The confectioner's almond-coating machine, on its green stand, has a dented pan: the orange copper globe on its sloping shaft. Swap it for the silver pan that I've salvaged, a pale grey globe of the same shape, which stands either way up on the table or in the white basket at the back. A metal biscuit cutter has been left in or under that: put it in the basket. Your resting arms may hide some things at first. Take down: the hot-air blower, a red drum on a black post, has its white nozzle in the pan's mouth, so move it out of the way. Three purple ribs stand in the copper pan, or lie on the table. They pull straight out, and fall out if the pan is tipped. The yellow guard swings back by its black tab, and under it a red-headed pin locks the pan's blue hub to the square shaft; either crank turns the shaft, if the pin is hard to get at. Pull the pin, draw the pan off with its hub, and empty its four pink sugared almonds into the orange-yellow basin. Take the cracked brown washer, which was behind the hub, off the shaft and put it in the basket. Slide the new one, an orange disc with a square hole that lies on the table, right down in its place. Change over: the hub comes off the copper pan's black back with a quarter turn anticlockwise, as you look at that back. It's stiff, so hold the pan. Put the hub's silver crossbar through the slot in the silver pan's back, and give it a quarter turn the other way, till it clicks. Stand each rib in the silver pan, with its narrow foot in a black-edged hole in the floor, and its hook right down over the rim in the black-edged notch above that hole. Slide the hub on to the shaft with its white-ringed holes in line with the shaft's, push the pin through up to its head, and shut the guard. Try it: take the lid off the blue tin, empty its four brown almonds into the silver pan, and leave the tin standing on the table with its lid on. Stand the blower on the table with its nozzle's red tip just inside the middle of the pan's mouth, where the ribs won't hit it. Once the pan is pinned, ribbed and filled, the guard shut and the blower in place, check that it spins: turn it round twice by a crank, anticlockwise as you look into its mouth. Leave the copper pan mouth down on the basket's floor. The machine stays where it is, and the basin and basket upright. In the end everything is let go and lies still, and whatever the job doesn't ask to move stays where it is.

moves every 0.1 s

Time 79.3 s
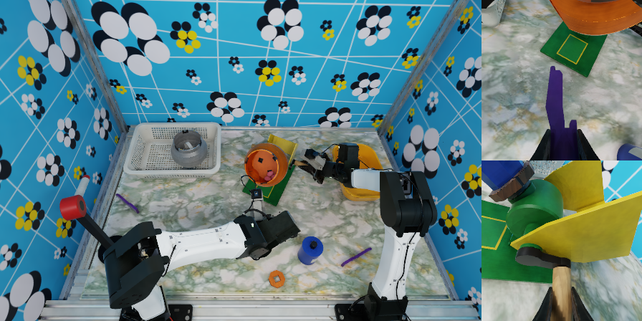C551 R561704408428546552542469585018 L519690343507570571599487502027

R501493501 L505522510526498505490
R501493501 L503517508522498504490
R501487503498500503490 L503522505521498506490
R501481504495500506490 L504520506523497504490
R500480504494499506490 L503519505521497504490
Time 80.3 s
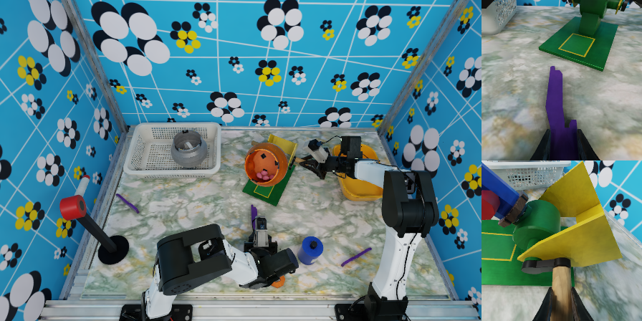C551 R561699408424548543545491589018 L520715344501544590600498500027

R497485498486499510490 L500510501506498499490
R498488499490499508490 L499505500505499500490
R499491501494499506490 L498504499503499501490
R500494503498499504490 L497503499502499502517
R501494504 L496503498502499503517
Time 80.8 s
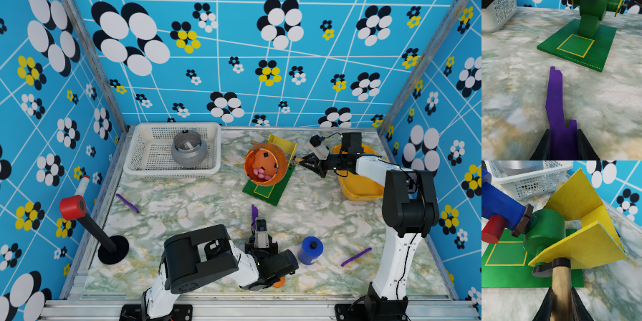C551 R560697406421548538545503589018 L521716345501542591600495501028

R501495505 L496503498502499503516
R501495505 L496503498502499503500
R501495505 L496503498502499503500
R501496505 L496503498502499503500
R501496505 L496503499502499502500
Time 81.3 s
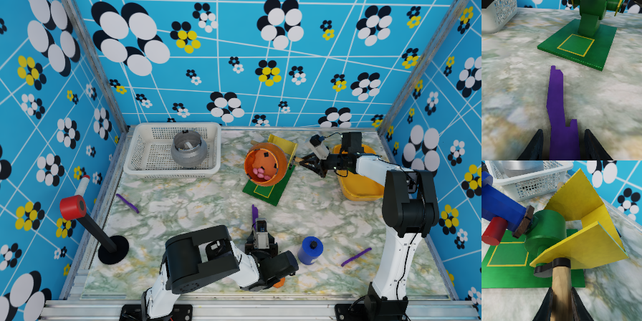C551 R560696406421548538545504589018 L520716344501541591600497501043

R501496505502499502514 L499492494
R501496506502499502511 L502484491501499499500
R501496506502499502508 L503481490
R500499504 L504476491501499497500
R500502502 L502474492501498496500
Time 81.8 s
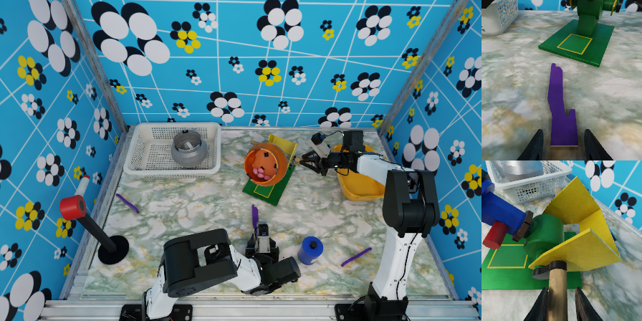C551 R560694407420547538545504589029 L521714341500541591600499500043

R500503502 L501476492501498497500
R500503503 L501479493501498497500
R500503503 L500481494501498497500
R500503503 L500484497
R500503503 L500485499
